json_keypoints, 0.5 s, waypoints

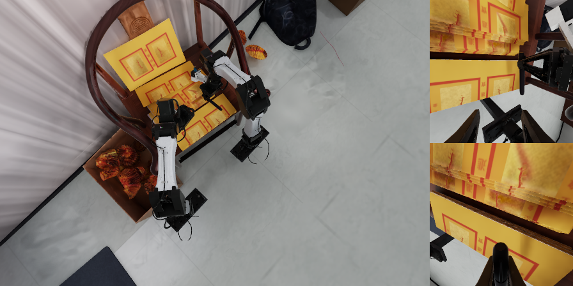R 298 -226 553, -2 43 -90, 3 -90 -43, 15. L 274 -92 638, 10 -59 -80, -5 -80 59, 50. Camera -18 50 1602, 12 -13 -98, -72 -69 0
{"right": {"points": [300.1, -277.5, 661.2, 297.1, -210.2, 560.4, 298.3, -242.1, 545.2]}, "left": {"points": [262.2, -20.7, 734.1, 272.7, -119.9, 658.9, 276.0, -63.9, 617.6]}}

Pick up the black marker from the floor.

{"right": {"points": [303.6, -331.7, 630.5, 302.4, -345.2, 510.8, 300.8, -364.8, 514.7]}, "left": {"points": [243.9, -11.0, 760.1, 269.1, -93.7, 669.8, 266.8, -30.4, 638.7]}}
